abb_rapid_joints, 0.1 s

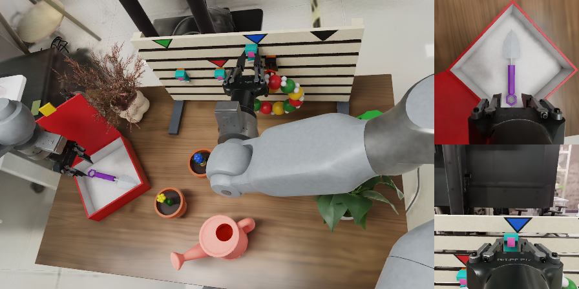R joints 22 68 -94 107 89 30 83, 622 -57 275, 99 -3 -16, -3 -100 0, 26. L joints -14 -12 73 -96 2 12 70, 398 444 81, 0 2 -100, -99 17 0, 38. Camera 162 -186 857, 36 28 -89, 11 -96 -26
T_ROB_R: MoveAbsJ [22.3,67.9,-93.7,107.0,88.7,30.1,83.4], vmax, fine, tool0;
T_ROB_R: g_MoveTo 25.7;
T_ROB_L: MoveAbsJ [-13.7,-12.3,72.9,-95.8,1.8,11.9,70.1], vmax, fine, tool0;
T_ROB_L: g_MoveTo 37.5;

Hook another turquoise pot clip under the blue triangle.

T_ROB_R: MoveAbsJ [21.7,67.4,-93.1,107.0,88.5,29.7,83.4], vmax, fine, tool0;
T_ROB_R: g_MoveTo 0.0;
T_ROB_L: g_MoveTo 37.7;
